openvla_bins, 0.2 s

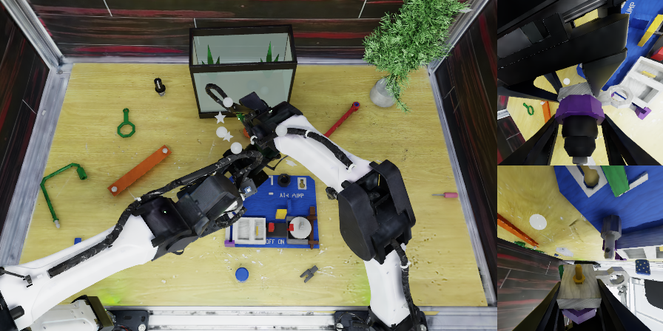R -55 52 799, -62 62 49, 68 73 -7, 48. L -81 73 770, 13 -16 98, 44 89 9, 56. Camera 857, 1 -42 -91

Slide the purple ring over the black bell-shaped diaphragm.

128 128 128 128 128 128 100 128 128 128 132 125 137 126
